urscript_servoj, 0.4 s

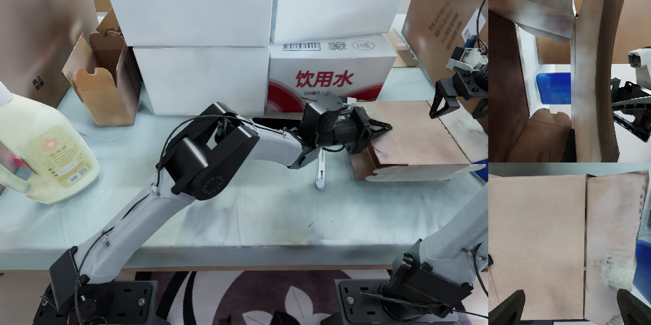R joints -30 106 102 -78 -5 -29, 331 -455 184, 16 0 -99, 0 -100 0, 92. L joints -54 153 112 42 27 -90, 347 -335 127, 15 -99 0, 0 0 100, 2. Camera -89 3 558, 61 0 -79, -1 -100 0
servoj([-0.5245, 1.8518, 1.7795, -1.3634, -0.0818, -0.5128]) # right
rq_move(0) # right
servoj([-0.9485, 2.6721, 1.9465, 0.7247, 0.4772, -1.5708]) # left
rq_move(249) # left

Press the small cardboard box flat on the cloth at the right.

servoj([-0.4984, 1.9235, 1.7553, -1.3257, -0.0483, -0.5040]) # right
servoj([-0.9615, 2.6635, 1.8759, 0.7548, 0.4563, -1.5695]) # left
rq_move(92) # left
